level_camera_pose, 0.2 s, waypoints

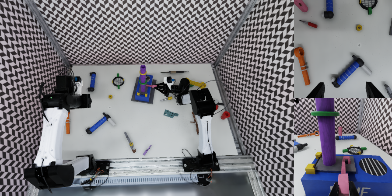R 78 852 568, -99 0 14, 14 -4 99, 13. L -309 702 374, 1 88 47, 100 -3 3, 59. Camera 943, 2 87 49, 100 -2 0
R519713392401500514514496599013 L423675343501588547600497503059

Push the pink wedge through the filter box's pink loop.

R519714393401501516516500599000 L422675345499588547600500503060
